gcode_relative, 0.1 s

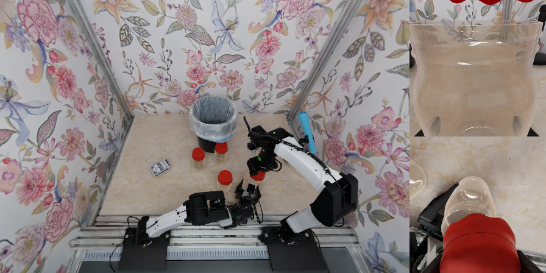R 225 -196 168, -2 0 -100, 29 -96 0, 67. L 224 -180 43, 93 -38 -1, -38 -93 -1, 72. Camera -141 49 872, 63 0 -77, -1 -100 0

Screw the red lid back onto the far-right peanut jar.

T1 G91 G1 X0.1 Y1.0 Z-7.6 A0.2 B0.0 C0.0 S47.9
T2 G91 G1 X0.0 Y0.0 Z0.0 A0.1 B0.0 C-0.1 S51.9
